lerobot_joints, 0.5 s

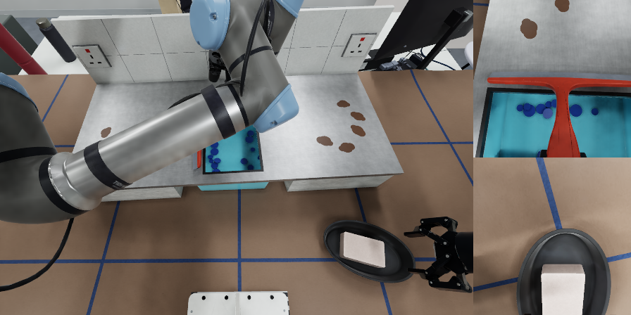R joints 16 -120 122 -28 97 -173, 205 -415 123, 10 33 -94, -96 28 0, 80. L joints -39 -164 -66 -62 -109 211, 555 6 224, -3 29 -96, 100 5 -1, 35. Camera 154 -2 700, 49 0 -87, -2 -100 -1
{"right_j1.pos": 15.6, "right_j2.pos": -120.3, "right_j3.pos": 122.4, "right_j4.pos": -28.4, "right_j5.pos": 97.0, "right_j6.pos": -172.7, "right_grip.pos": 91, "left_j1.pos": -39.2, "left_j2.pos": -164.3, "left_j3.pos": -66.4, "left_j4.pos": -61.5, "left_j5.pos": -109.2, "left_j6.pos": 211.0, "left_grip.pos": 40}

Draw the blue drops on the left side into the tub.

{"right_j1.pos": 15.6, "right_j2.pos": -120.3, "right_j3.pos": 122.4, "right_j4.pos": -28.4, "right_j5.pos": 97.0, "right_j6.pos": -172.7, "right_grip.pos": 92, "left_j1.pos": -36.1, "left_j2.pos": -170.0, "left_j3.pos": -53.1, "left_j4.pos": -62.8, "left_j5.pos": -103.8, "left_j6.pos": 210.4, "left_grip.pos": 0}
